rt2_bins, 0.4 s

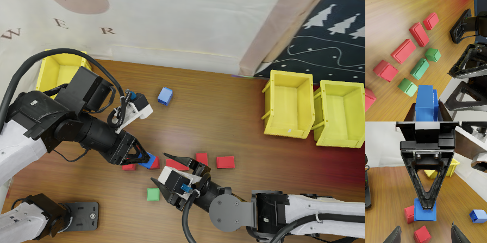R 104 34 161, 52 81 -26, 85 -50 14, 54. L 133 80 159, -27 -66 -70, -45 -56 70, 22. Camera 49 -2 728, 27 -2 -96, -2 -100 1

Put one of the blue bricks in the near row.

0 137 143 124 120 130 129 106 128 128 128 128 128 128 255
